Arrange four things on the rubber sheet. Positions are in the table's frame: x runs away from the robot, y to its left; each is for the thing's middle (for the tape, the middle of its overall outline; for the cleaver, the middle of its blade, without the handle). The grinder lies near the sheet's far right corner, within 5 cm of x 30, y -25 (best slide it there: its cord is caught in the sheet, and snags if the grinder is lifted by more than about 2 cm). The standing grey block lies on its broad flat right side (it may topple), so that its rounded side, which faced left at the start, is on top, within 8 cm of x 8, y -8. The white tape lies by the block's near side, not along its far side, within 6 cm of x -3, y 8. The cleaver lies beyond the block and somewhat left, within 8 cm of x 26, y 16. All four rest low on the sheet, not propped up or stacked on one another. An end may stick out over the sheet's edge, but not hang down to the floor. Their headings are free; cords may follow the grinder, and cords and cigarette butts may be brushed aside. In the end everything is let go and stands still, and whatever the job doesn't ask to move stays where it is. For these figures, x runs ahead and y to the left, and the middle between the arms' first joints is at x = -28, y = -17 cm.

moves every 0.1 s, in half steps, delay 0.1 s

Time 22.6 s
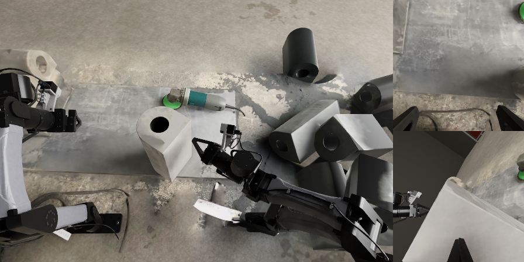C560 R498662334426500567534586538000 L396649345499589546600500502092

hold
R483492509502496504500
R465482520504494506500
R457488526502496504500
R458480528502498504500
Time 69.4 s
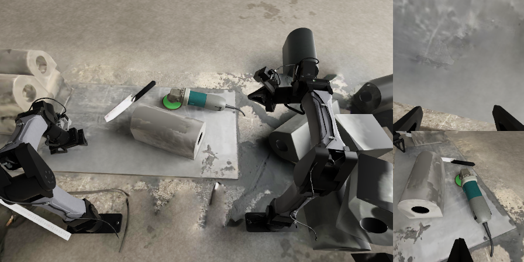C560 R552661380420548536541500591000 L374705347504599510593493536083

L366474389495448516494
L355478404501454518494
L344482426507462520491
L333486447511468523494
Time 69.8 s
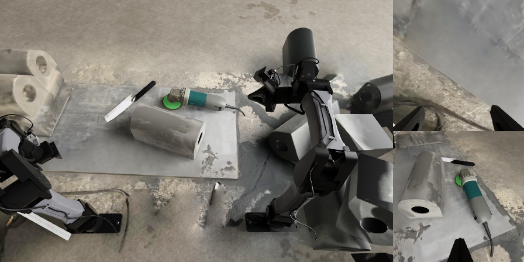C560 R552661380420548536541500591000 L353705330498600506577498563077

L321490471513474525491
L313488482517478527494
L315488484516478529492
L317488482517478527494
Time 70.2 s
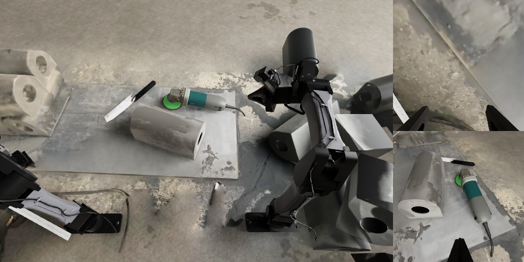C560 R552661380420548536541500591000 L328708322490599508565500576066

L323490481517478523491
L325490479515476521494
L329490479515476521491
L333490479517476519494
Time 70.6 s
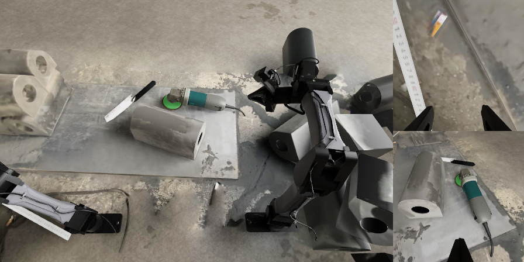C560 R552661380420548536541500591000 L301713318481598510553502585056

L351488482515480517493
L367486483515480515500
L403480485513486513500
L430476490511490511500
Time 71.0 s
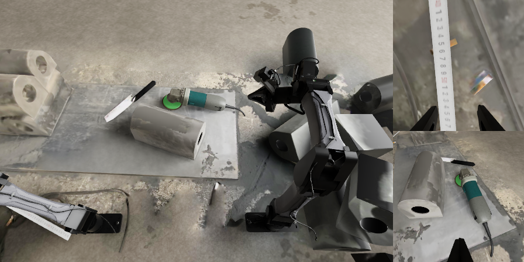C560 R552661380420548536541500591000 L277716315471595512545503589048

L464472492508492506500
L480470495508494504500
L490472493506494502500
L490472493506496502500
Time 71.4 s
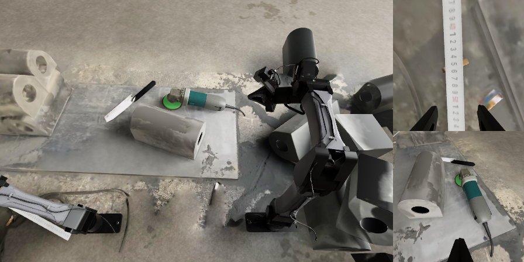C560 R552661380420548536541500591000 L272717314468594512543503590048

L492472494506496502500
L490472495506496502500
L492474496506496502500
L494480496504496502500
L500492496
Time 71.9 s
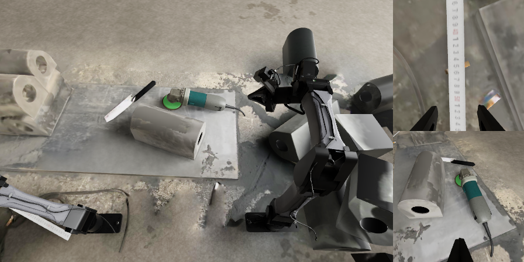C560 R552661380420548536541500591000 L271714314467593514542502591048

L502494500
L500494502
L500494500
L498494500
L498494502
L498494500
L498494500
L498494502
L498494502
L498494500
L488500503502500506500
L476504507503500512500
L474522507503500514500
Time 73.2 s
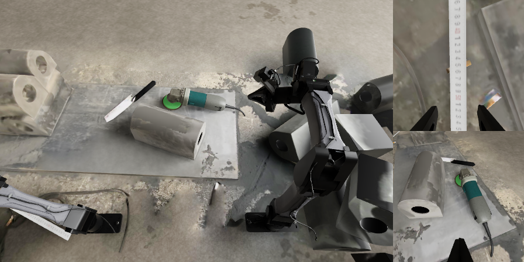C560 R552661380420548536541500591000 L271714314467593514541501591048

L474542507503500512500
L488566503502498506500
L492574502
L502582500500498500500
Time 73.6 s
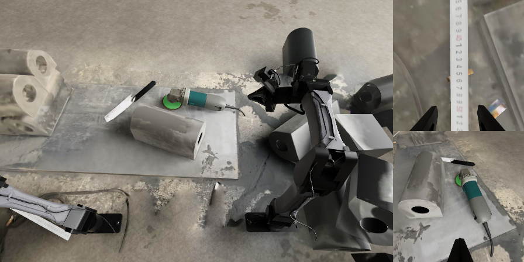C560 R552661380420548536541500591000 L268718314463592515541501591048

L508582498500498496500
L510572499498500494500
L514570497499500490500
L514564497499500490500
